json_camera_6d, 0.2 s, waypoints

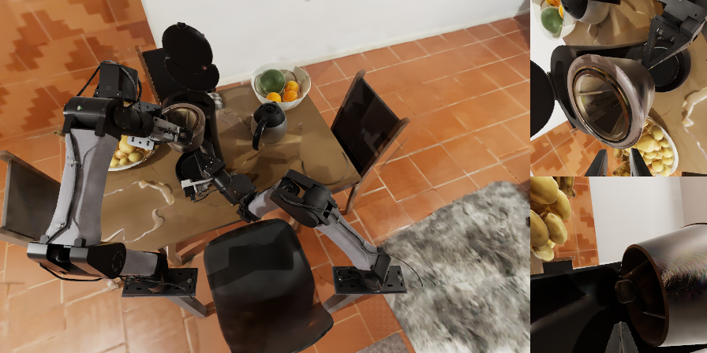R -209 -69 894, -67 -73 8, 23 -31 -92, 0. L -258 -120 726, 16 -6 99, -24 97 10, 21. Camera 885, 2 -53 -85
{"right": {"position": [-0.209, -0.069, 0.894], "rotation": [-0.700, 0.603, -0.383, 0.235, -0.312, -0.921], "gripper": 0.000}, "left": {"position": [-0.258, -0.120, 0.726], "rotation": [0.958, 0.248, -0.142, -0.236, 0.967, 0.096], "gripper": 0.021}}

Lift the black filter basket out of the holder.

{"right": {"position": [-0.235, -0.087, 0.901], "rotation": [-0.700, 0.601, -0.386, 0.242, -0.308, -0.920], "gripper": 0.000}, "left": {"position": [-0.258, -0.120, 0.726], "rotation": [0.959, 0.247, -0.140, -0.235, 0.967, 0.095], "gripper": 0.021}}
